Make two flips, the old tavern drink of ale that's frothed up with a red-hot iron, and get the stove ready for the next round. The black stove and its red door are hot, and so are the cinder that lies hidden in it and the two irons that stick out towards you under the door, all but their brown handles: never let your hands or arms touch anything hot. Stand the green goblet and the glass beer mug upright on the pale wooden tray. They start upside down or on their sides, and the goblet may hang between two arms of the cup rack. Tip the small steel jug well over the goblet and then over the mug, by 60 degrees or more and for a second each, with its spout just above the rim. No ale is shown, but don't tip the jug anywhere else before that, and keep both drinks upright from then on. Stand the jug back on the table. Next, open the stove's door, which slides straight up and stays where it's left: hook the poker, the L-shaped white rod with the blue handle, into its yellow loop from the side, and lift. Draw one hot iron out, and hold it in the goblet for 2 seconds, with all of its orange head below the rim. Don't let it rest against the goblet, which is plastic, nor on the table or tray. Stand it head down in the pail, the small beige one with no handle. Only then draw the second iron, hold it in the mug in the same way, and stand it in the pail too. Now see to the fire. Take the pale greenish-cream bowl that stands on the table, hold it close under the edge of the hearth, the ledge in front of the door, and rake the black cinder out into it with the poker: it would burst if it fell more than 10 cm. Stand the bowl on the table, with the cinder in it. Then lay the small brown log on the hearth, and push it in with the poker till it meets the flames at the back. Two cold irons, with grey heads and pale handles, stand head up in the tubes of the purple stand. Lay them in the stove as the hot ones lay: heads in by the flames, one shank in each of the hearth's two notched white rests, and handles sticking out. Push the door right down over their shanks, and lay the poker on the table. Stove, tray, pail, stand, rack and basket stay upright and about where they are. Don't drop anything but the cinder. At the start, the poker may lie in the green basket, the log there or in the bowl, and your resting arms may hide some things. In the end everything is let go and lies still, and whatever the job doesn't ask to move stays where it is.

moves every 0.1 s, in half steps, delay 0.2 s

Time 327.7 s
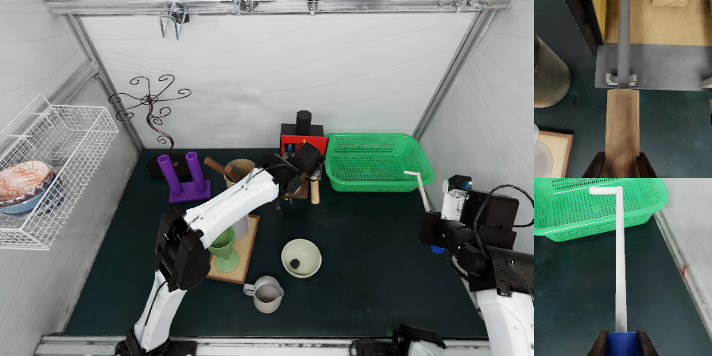C549 R601633335519569570596501474022 L519655377505581558600497496022

L497504493
L496504486495502503490
L495504485495504503490
L495504485495504503514
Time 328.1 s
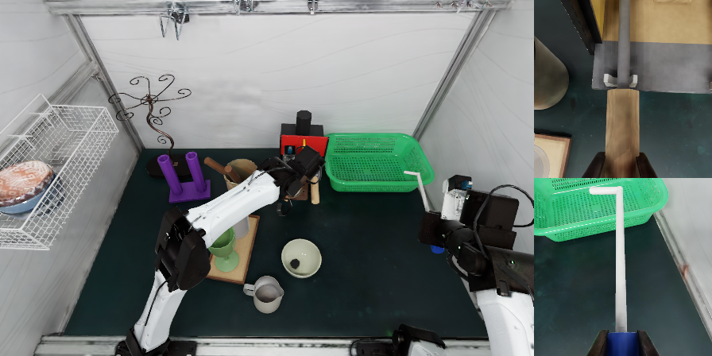C549 R601633335519569570596501474022 L520656378504580560600497497022

L495504485495504503505
L495504485495502503500
L496500486
L497496488
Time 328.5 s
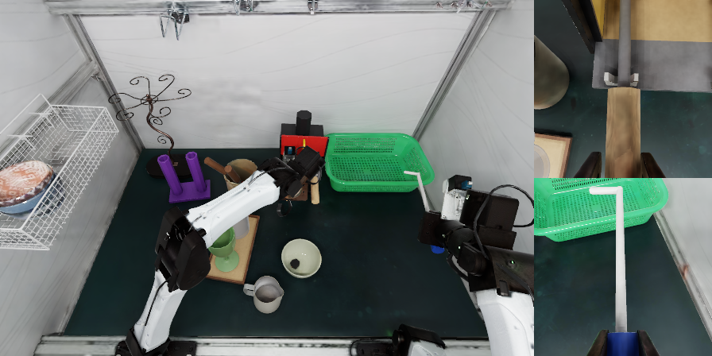C549 R601633335519569570596501474022 L519657378504581559600498496026

L498496490
L498494492
L500494496
L501496497
